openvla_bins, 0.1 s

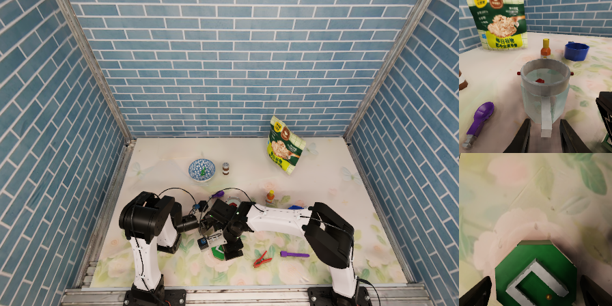R -25 343 862, -32 69 65, -37 -72 59, 90. L -45 238 921, 90 -18 40, 40 71 -58, 33. Camera 916, 1 -63 -77

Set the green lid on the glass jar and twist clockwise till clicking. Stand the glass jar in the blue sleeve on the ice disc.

128 128 128 128 128 128 253 128 128 128 128 128 128 96
